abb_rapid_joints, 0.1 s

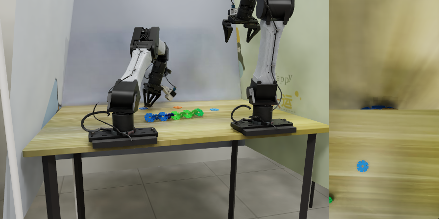R joints -12 77 97 -85 -5 -11, 274 -272 302, 43 0 -90, 0 -100 0, 95. L joints -25 149 134 -88 -14 56, 420 77 22, -9 32 -94, -99 -13 5, 38. Camera -812 306 262, 95 -24 -21, -24 -97 0
T_ROB_R: MoveAbsJ [-11.9,77.5,97.2,-84.7,-5.1,-10.9], vmax, fine, tool0;
T_ROB_R: g_MoveTo 94.5;
T_ROB_L: MoveAbsJ [-25.3,148.8,133.6,-87.6,-14.3,55.8], vmax, fine, tool0;
T_ROB_L: g_MoveTo 38.1;

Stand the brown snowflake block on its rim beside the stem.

T_ROB_L: MoveAbsJ [-25.4,135.9,121.8,-77.3,-3.7,44.3], vmax, fine, tool0;
T_ROB_L: g_MoveTo 32.7;
